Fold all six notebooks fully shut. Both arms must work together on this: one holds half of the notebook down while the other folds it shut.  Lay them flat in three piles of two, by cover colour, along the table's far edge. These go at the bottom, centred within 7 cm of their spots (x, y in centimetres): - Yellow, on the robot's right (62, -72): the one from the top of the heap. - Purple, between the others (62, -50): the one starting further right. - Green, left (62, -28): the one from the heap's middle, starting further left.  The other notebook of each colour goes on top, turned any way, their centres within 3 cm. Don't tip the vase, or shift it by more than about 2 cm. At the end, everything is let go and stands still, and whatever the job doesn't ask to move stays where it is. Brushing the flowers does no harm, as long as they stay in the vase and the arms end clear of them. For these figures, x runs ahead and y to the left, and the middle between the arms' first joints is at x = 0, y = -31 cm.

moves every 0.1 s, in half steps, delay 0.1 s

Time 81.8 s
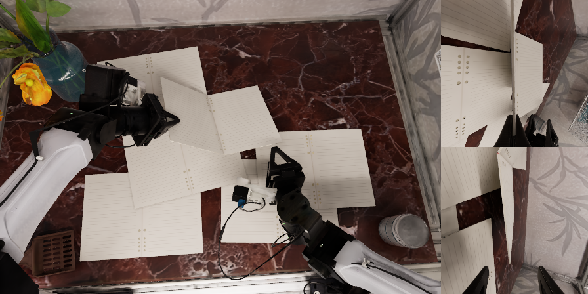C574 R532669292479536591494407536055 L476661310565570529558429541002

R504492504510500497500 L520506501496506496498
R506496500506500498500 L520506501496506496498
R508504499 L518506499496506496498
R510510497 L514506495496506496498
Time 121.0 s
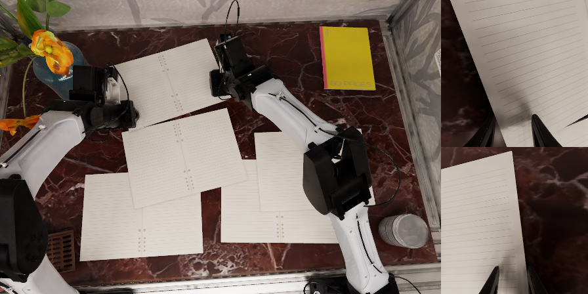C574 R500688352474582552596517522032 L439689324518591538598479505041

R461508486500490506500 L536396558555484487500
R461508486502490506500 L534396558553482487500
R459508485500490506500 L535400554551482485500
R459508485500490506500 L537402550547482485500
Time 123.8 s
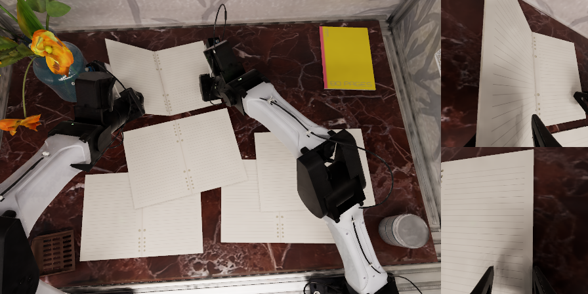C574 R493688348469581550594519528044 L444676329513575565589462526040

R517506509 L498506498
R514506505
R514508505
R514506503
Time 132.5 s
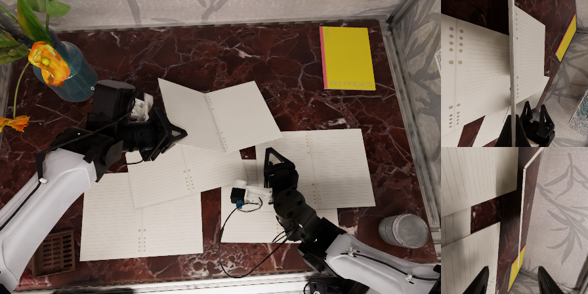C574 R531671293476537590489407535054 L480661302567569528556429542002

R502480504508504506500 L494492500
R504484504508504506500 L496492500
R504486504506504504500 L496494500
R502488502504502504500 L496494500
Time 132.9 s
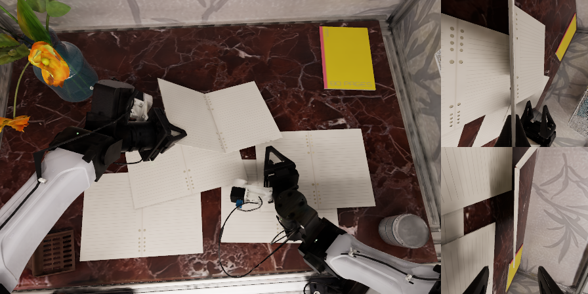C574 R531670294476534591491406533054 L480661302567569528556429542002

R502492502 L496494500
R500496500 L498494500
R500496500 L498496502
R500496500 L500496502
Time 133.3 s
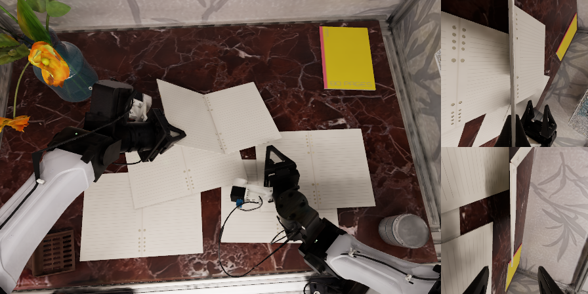C574 R531669294476533591491406532054 L480661301567569527556429543002

L500498504
L500498504
L500498504
L500498504
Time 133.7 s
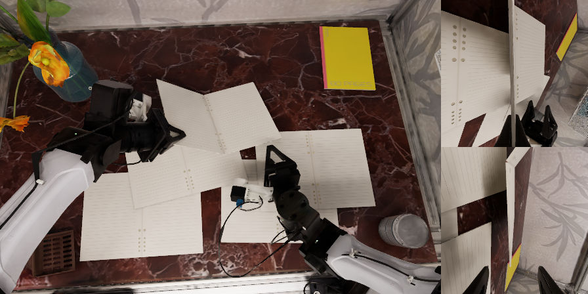C574 R531668294476533591492405531054 L480661301567569528556429543002

L500498504
L500498504
L502498504
L502498502
R482500527504496504500 L502496502
R464500556507492508500 L502498502
R462512570506494506488
R464512570504494502488
R471506554506496502476
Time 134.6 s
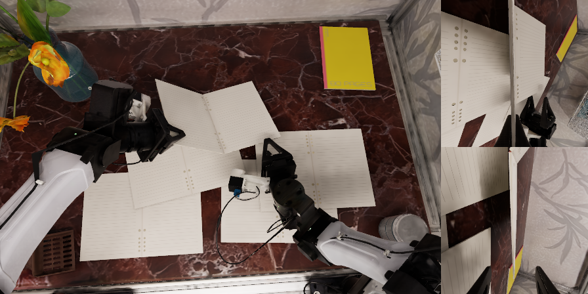C574 R529672302476533591493406532043 L479661301566570528556429543002

R479506545504496500481
R484508531502498500474
R489504521502498500483
R489502513502498500484 L506494502500502496498
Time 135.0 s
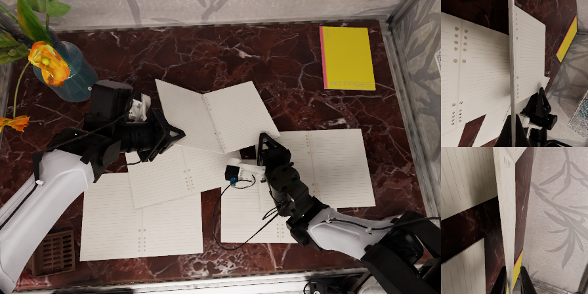C574 R528674306476532592493405532007 L479661301566570528556429543002

R489504509502498498493 L510490505500500494498
R489500509 L520488505499498492514
R489502509 L528486506497494488512
R490504507 L531482520494486496527
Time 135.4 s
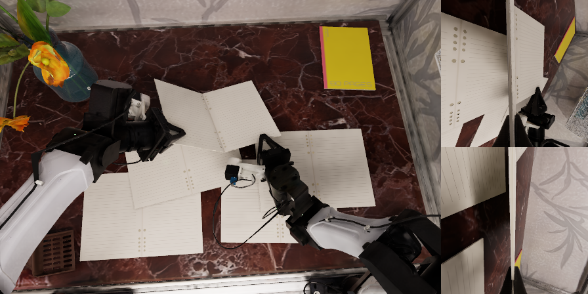C574 R528673307476531592493405530002 L480660302567568530553428545014

R490508505 L532478528494480506518
R490508505 L549464549499478508528
R490508505 L562456568505476508519
R492508503 L577464575508476506526
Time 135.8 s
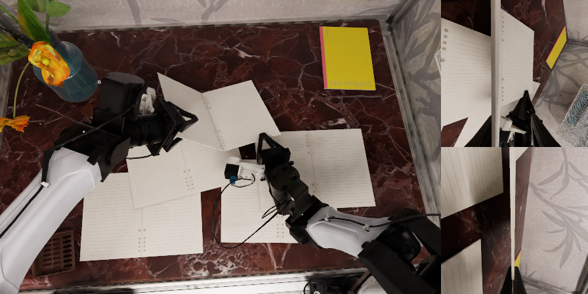C574 R527673308476531592493405530002 L488652308563568538550427547049

R494508502 L586474574508476506517
R496508498 L592482572512476503515
R498508498 L594484574518476499507
R500508498 L592502564518478499500
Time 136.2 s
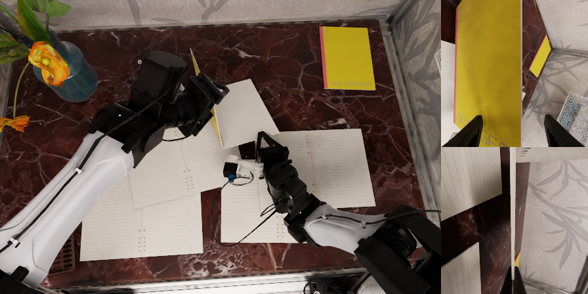C574 R527673308476530592493405530002 L503646317560565548547424545071

R500508498 L591514558518480497500
R498508498 L583532545514482499500
R498508496 L576542535512486499500
R500508496 L557560514504490506500
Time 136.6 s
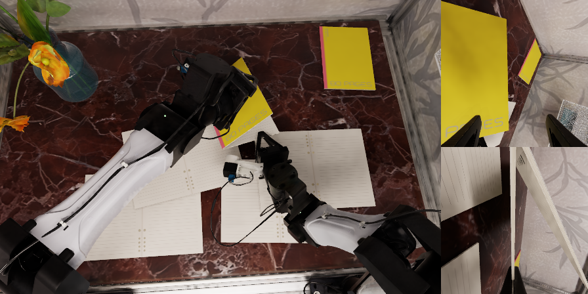C574 R527673308476530592493405530002 L517649322557561556544421542072

R500506498 L544574497495496510500
R500506498 L512512503496500508500
R500506496 L487450515496502504500
R500508496494498498499 L457424507500504500500
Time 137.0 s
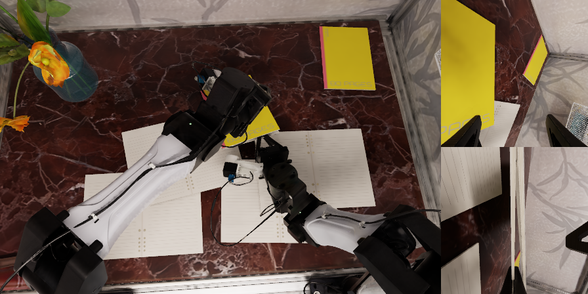C574 R527673308476530592493405530002 L522652320555563555546423544072

R500512494494498496499 L434426494504506496500
R510492499494498496499 L416458461500508502500
R518474501494496496499 L419474443498510506500
R535460512496496496499 L435492426495518516500
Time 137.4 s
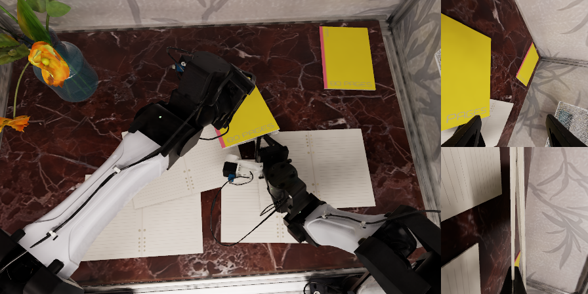C574 R527672308475532592493405531002 L509641319555561557544421543072

R551450525502498498499 L441512416492524526500
R577444547508502499499 L458538403488532535494
R598438564514504499499 L468556396483538543494
R623440582520508499499 L484578397481544549491
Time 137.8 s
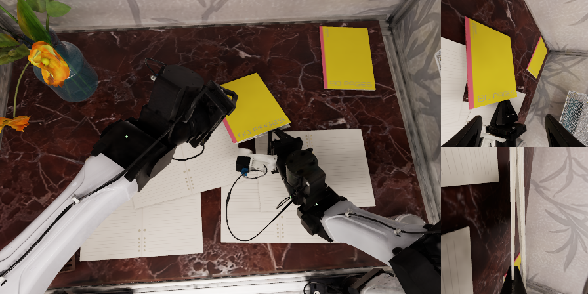C574 R538670314475536590493407536002 L501642307553569550557428540066

R634440595524508500499 L495594395479548553494
R646442605526510500499 L513604395477554555491
R651440612530510498499 L522606401475558553494
R653446610530512496499 L538614408473560550491
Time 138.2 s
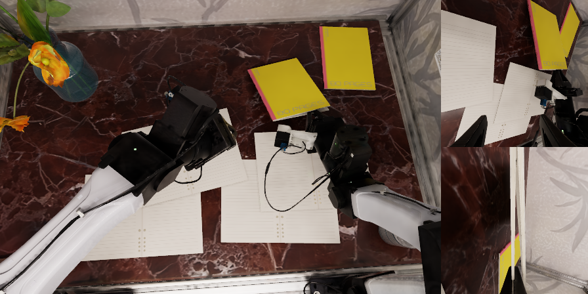C574 R565670328485536592499407536002 L503652291546583531579445529055

R654450606530514494499 L550616413471562546494
R638454595530516494499 L559606422470560538492
R633458587531518492499 L565598428470556532495
R616462569529520490499 L568592444472548526493
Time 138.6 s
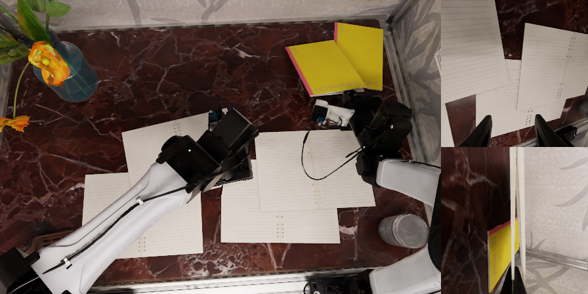C574 R588672342492532594504406532002 L513667281535593509593464510045

R601466558529522488499 L567590452475542522500
R572480539523518487499 L561582480483528519500
R553494523517516489499 L554578503489516515500
R537488512513514489499 L528556506493510514500
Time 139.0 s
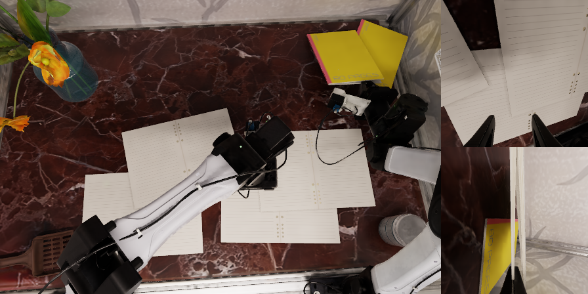C574 R598674348497527596505404527002 L526677279530596498595470497041

R534484508511514491499 L506538496493506512500
R534480506509514491499 L491526487493506512500
R534480506509514491499 L491520487493504510500
R534480506509514491499 L493520490495504510500
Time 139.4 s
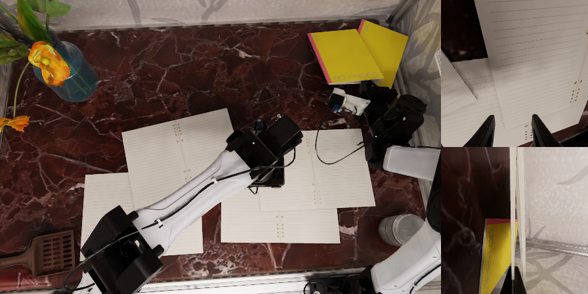C574 R598675348497526596505404527002 L527680280529596497596471497041

R534480506509514491499 L493520490496504508500
R532480506509514491499 L495520492496504508500
R526480506508512493499 L495520492496504508500
R518482505506508494499 L496514494496502506500
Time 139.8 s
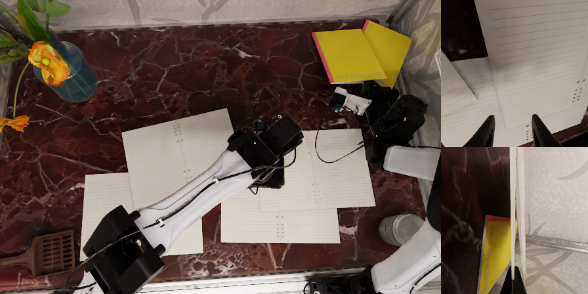C574 R600674348501525597503403525002 L527681280526596496596473496041

R510484505506504496499 L496506498
R500484504506500498499
R488484505506494498499 L502496502
R484486507506492500499 L502496502
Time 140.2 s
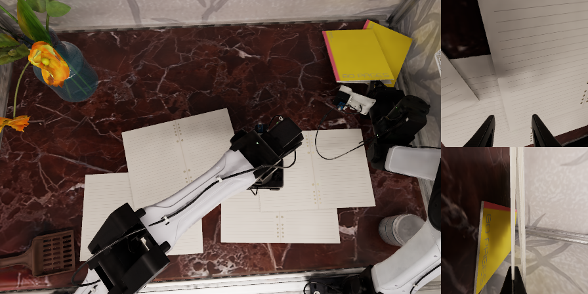C574 R604674348508525596503403525002 L527682279525597494597475496041

R484486507506492500499 L502496502
R486486505506492500499
R490488505504494500499
R492490503
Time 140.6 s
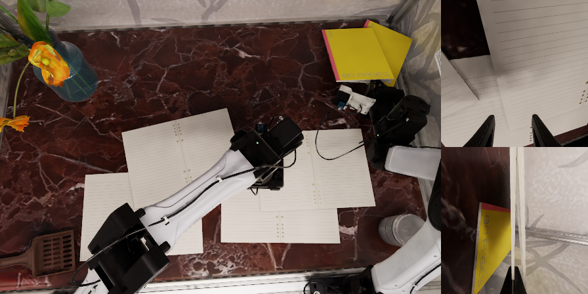C574 R603673348506524597502403524002 L527682279525597494597475496041

R496494502
R498496500
hold
hold
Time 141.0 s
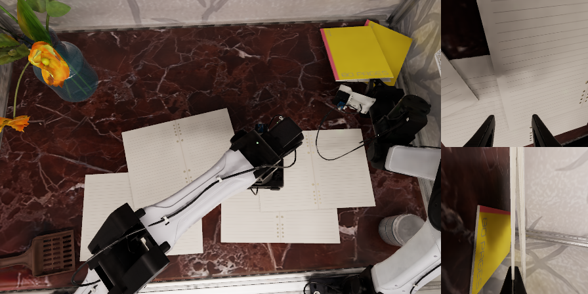C574 R603673348505524597502403524002 L527682279525597494597475496041

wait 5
R504482498500506502499
R508466497498510502499
R522458495498516502499
R536454496500520502499
R550468497500524502499
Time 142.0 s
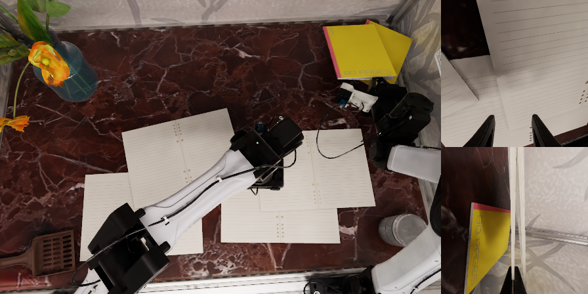C574 R604668348508523597502403523002 L527682279525597494597475496041

R560486498498528504499
R566508496496530506499
R574520497498530506499
R568522498500528504499
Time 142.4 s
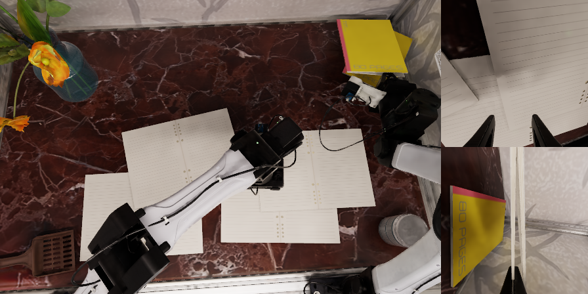C574 R611666349518522596504402521002 L527682279525597494597475496041

R558528500502526504499
R540538499500520504499
R528542498498516504499
R520530499500512502499
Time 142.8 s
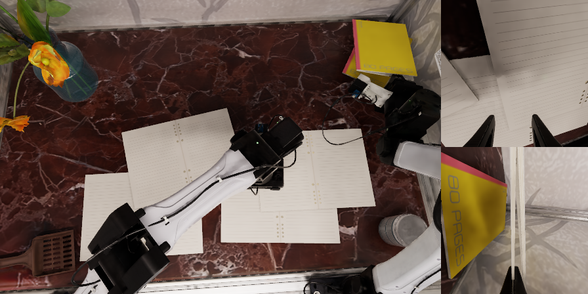C574 R616670349525523594505403522002 L527682279525597494597475496041

R518518499500510502499
R516510501502508502499
R514506501502506502499
R514508501502506504499
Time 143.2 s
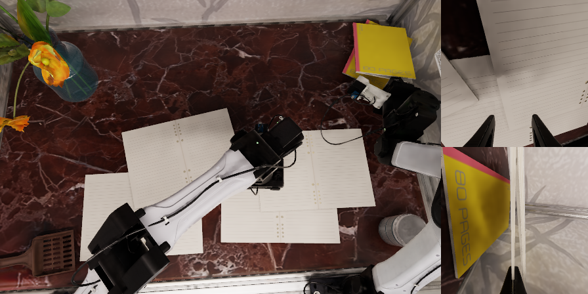C574 R617671349527523594505403522002 L527682279525597494597475496041

R512510499500506504499
R512510499500506504499
R510508497
R506506498
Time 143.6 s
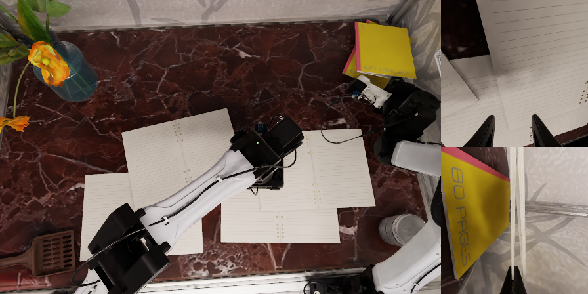C574 R618672349528523593507403522002 L527682279525597494597475496041

hold
hold
hold
hold
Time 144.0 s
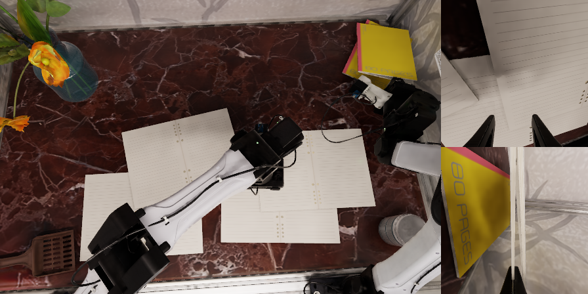C574 R619672348529523593508403522002 L527682279525597494597475496041

R498508498506498496499
R498516496510498495499
R497542492502498498499
R495564484492500501499
R491568477471498508514
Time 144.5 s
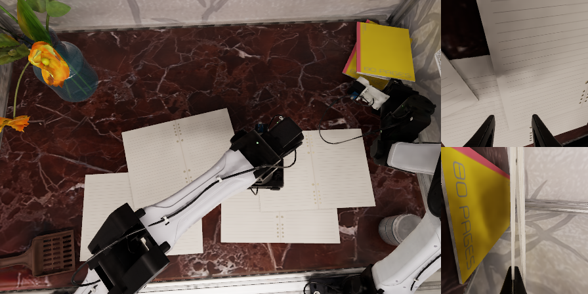C574 R619677349529520593507402519002 L527682279525597494597475496041

R490566471455498515506
R486570467445498519505
R486558467443498520500
R484532467447496519512
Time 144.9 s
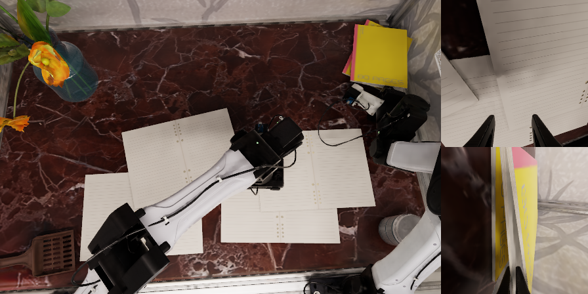C574 R618685347528538588513408536007 L527682279525597494597475496041

R482522463447496519511
R475514448451494517512
R468510434455494517507
R461496417463498518509
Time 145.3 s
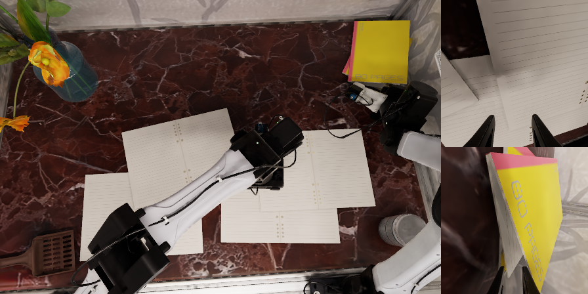C574 R617683345525553581518415550024 L527682279525597494597475496041

R458486407469502518506
R459484417480516527508
R466488432490530537505
R469494450499546552510
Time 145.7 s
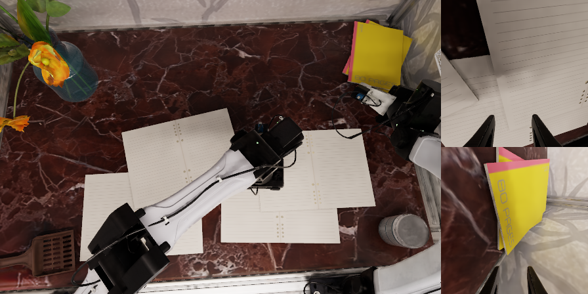C574 R615674339526556579529418549033 L527682279525597494597475496041

R471498456504556564508
R474502466511568575514
R477502477517576583511
R479512491520582589517
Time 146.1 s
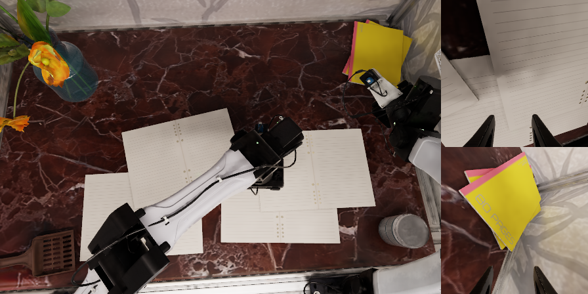C574 R612671337531556577565429526050 L527682279525597494597475496041

R482518503522586592512
R487520515526586592517
R487532519526586592512
R489544519523580588516
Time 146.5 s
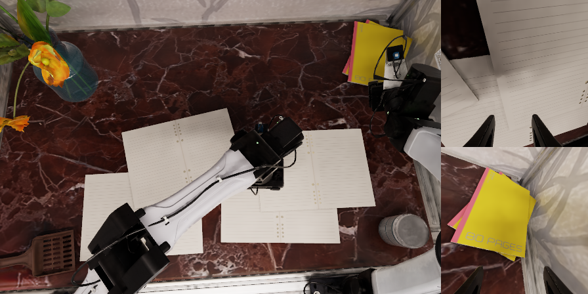C574 R610667344537554576591464481072 L527682279525597494597475496041

R491542521523574582511
R493540522520564571513
R495540522516556561508
R495544518507542547509
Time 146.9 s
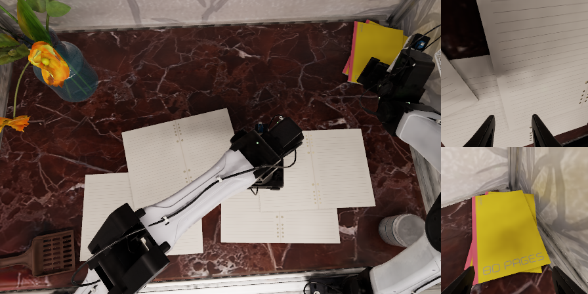C574 R610668353541554574586505448089 L527682279525597494597475496041

R495546514500530536506
R504542506493516518500
R514536503490508505500
R510534493486502499500
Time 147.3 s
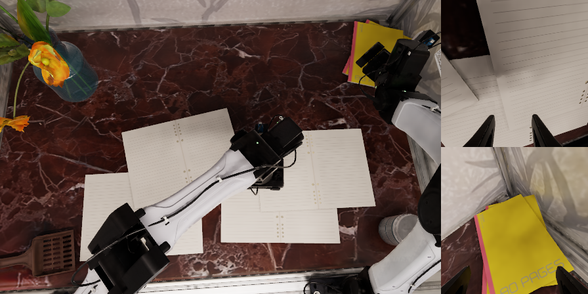C574 R610669359542553573578521440094 L527682279525597494597475496041

R505534486484500497500
R503534482484500497500
R503534482484500497500
R503534482484500499500
R503532482484500499500
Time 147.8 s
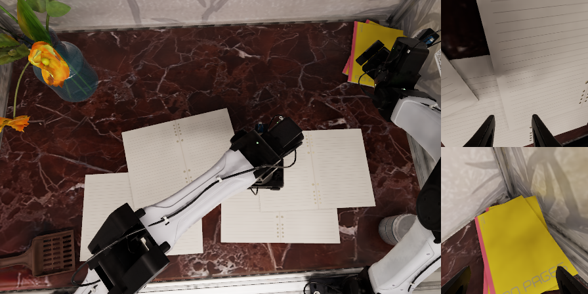C574 R610669359542553573578521440094 L527682279525597494597475496041

R501530482484500499500
R501524484486500497500
R499516490490500497500
R498510494494498498500
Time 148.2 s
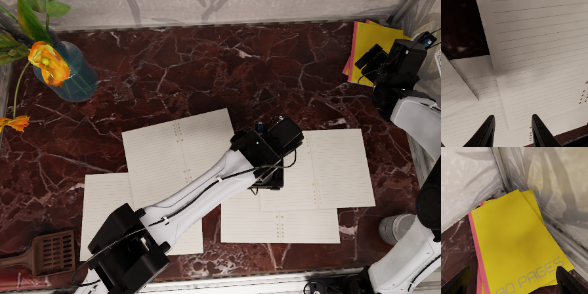C574 R611673357543557570577517439094 L527682279525597494597475496041

R498504498
hold
hold
hold
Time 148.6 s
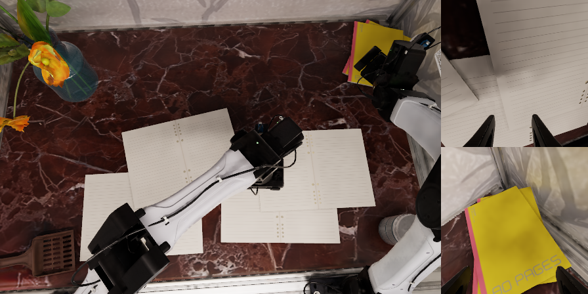C574 R611673357543558569578515439094 L527682279525597494597475496041

R496504506500496504500
R493510510498492506500
R505518522496492506500
R518526531492492505500
R537528548494492506500
